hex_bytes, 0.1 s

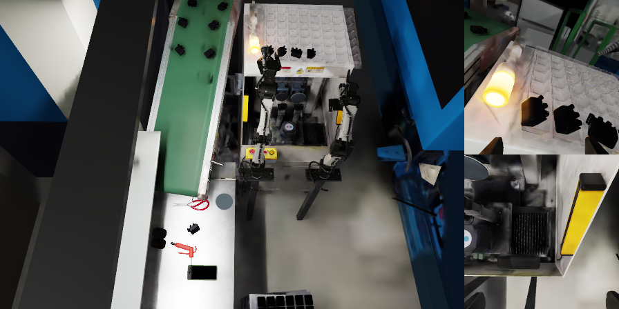R 613 1633 1183, 1 88 48, 100 -2 1, 94. L 202 1358 1293, 5 11 99, 94 -34 -1, 63. Camera 1954, 1 88 47, 100 -1 0

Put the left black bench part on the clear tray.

800800800800800800000800800800800800800555
